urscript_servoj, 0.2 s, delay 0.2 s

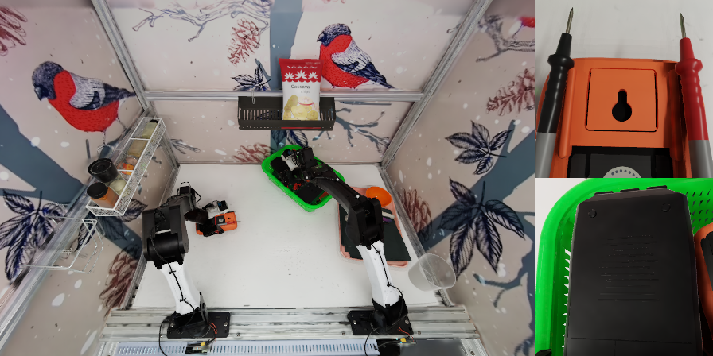R joints 25 141 127 -32 -9 -8, 578 -20 112, 56 43 -71, 59 -81 -3, 79. L joints 13 115 72 -44 37 84, 372 286 24, 14 -57 -81, -95 -29 4, 81. Camera -91 91 887, 64 -2 -77, -1 -100 1
servoj([0.4328, 2.4543, 2.2250, -0.5560, -0.1632, -0.1324]) # right
rq_move(30) # right
servoj([0.2243, 2.0094, 1.2496, -0.7661, 0.6524, 1.4659]) # left
rq_move(25) # left

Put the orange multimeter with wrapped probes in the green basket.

servoj([0.3996, 1.9646, 1.7643, -0.5601, -0.1309, -0.1105]) # right
rq_move(31) # right
servoj([0.2235, 1.9284, 1.3375, -0.9177, 0.6593, 1.4716]) # left
rq_move(142) # left
